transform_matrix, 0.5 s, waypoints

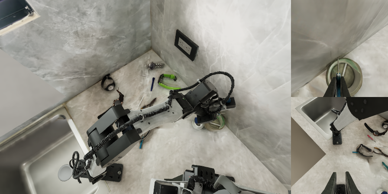R 13 -41 329, 4 70 -71, 100 -6 0, 15. L 267 -245 97, 3 -77 -64, -100 -8 5, 8. Camera 60 -5 717, 39 9 -92, 10 -99 -6
right matrix: 0.046 0.998 0.042 0.013 0.710 -0.062 0.702 -0.041 0.703 -0.002 -0.711 0.329; gripper: 0.015
left matrix: 0.085 -0.996 0.029 0.267 -0.632 -0.077 -0.771 -0.245 0.770 0.047 -0.636 0.097; gripper: 0.008

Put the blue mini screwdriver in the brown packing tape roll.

right matrix: 0.046 0.998 0.042 0.013 0.709 -0.062 0.702 -0.041 0.703 -0.002 -0.711 0.329; gripper: 0.016
left matrix: 0.018 -1.000 0.000 0.256 -0.566 -0.010 -0.824 -0.267 0.824 0.015 -0.566 0.104; gripper: 0.001
